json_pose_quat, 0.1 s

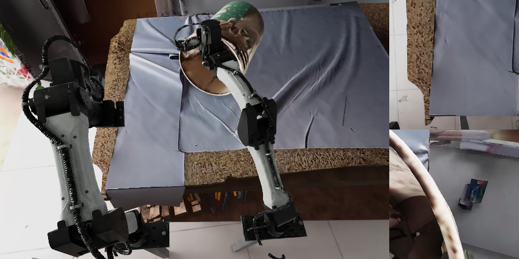R 683 -44 286, 97 6 -23, 22 14 97, 12. L 274 276 312, 47 -1 -88, 0 -100 1, 94. Camera -117 46 853, 53 -4 -85, -7 -100 0
{"right": {"position": [0.683, -0.044, 0.286], "rotation": [0.455, 0.498, 0.604, 0.425], "gripper": 0.012}, "left": {"position": [0.274, 0.276, 0.312], "rotation": [0.004, 0.971, -0.001, 0.241], "gripper": 0.094}}

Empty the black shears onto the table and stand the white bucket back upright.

{"right": {"position": [0.682, -0.044, 0.301], "rotation": [0.461, 0.489, 0.583, 0.457], "gripper": 0.000}}
